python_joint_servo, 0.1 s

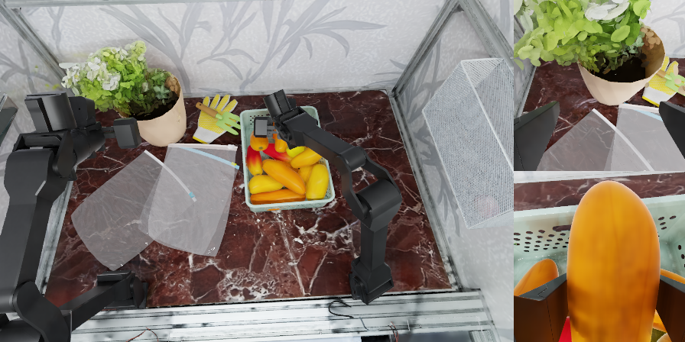R joints 26 117 85 -24 18 26, 478 -126 76, 61 -4 -79, -8 -100 -1, 57. L joints 1 70 74 -44 0 -1, 353 312 285, 76 2 -65, 3 -100 1, 86. Camera -40 -22 834, 43 -1 -90, -4 -100 0
right.servo_j([0.461, 2.048, 1.486, -0.426, 0.314, 0.452])
right.gripper.move(0.057)
left.servo_j([0.014, 1.224, 1.298, -0.776, -0.007, -0.019])
left.gripper.move(0.086)

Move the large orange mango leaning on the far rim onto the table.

right.servo_j([0.453, 2.043, 1.581, -0.522, 0.311, 0.445])
right.gripper.move(0.051)
